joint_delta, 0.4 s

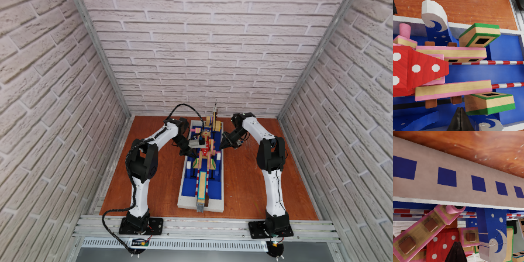R joints 10 136 121 -83 -43 81, 395 -91 101, -28 64 -72, -93 -36 4, 0. L joints -22 119 99 -72 40 72, 324 60 118, -28 -58 -76, -96 12 26, 0. Camera -118 50 890, 63 1 -78, 2 -100 1

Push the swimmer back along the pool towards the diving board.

L491457464512503507500
